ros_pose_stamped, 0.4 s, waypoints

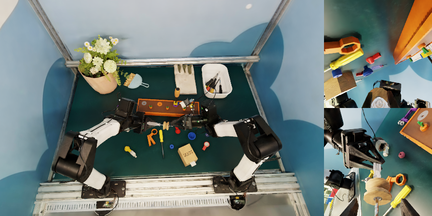R 288 -35 118, 7 97 -25, 55 -24 -80, 55. L 296 75 94, 17 -76 -63, 89 -15 43, 17. Camera -88 44 935, 49 -2 -87, -3 -100 1
right_pose: {position: {x: 0.2882, y: -0.0353, z: 0.1178}, orientation: {x: -0.762, y: -0.208, z: -0.203, w: 0.578}}
right_gripper: {position: 0.0553}
left_pose: {position: {x: 0.2965, y: 0.0754, z: 0.0940}, orientation: {x: 0.742, y: 0.513, z: -0.161, w: 0.401}}
left_gripper: {position: 0.0167}

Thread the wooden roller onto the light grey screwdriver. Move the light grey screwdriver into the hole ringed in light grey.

right_pose: {position: {x: 0.2745, y: -0.0432, z: 0.1137}, orientation: {x: -0.765, y: -0.210, z: -0.182, w: 0.581}}
right_gripper: {position: 0.0555}
left_pose: {position: {x: 0.3125, y: 0.0937, z: 0.1076}, orientation: {x: 0.741, y: 0.514, z: -0.161, w: 0.400}}
left_gripper: {position: 0.0000}
